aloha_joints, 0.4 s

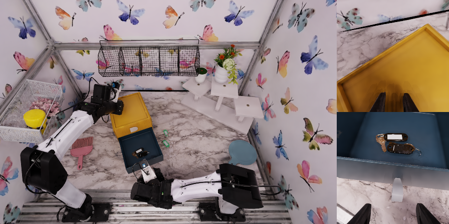R joints 87 91 48 -17 43 43, 142 29 100, 70 32 -64, 46 -89 6, 57. L joints -16 95 84 -33 0 0, 451 186 237, 70 -18 -69, -25 -97 -1, 21. Camera -117 -62 893, 62 0 -78, 0 -100 0
[-0.286, 1.651, 1.458, -0.572, -0.007, -0.004, 0.24, 1.510, 1.587, 0.843, -0.294, 0.747, 0.753, 0.66]

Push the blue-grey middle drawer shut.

[-0.282, 1.667, 1.433, -0.630, -0.001, -0.003, 0.23, 1.392, 1.701, 0.798, 0.219, 0.877, 0.530, 0.67]
